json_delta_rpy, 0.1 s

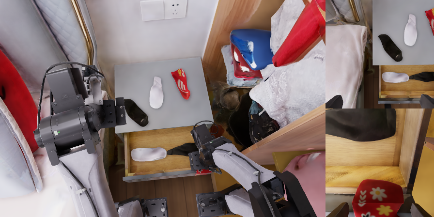R 150 -106 -11, -2 0 -100, 0 -100 0, 74. L 276 205 325, 50 1 -86, 0 -100 -1, 92. Camera 44 54 844, 39 -2 -92, -10 -99 -2

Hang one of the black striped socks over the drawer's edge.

{"right": {"position": {"x": 0.2, "y": 0.3, "z": 2.1}, "grip": 0.82}}
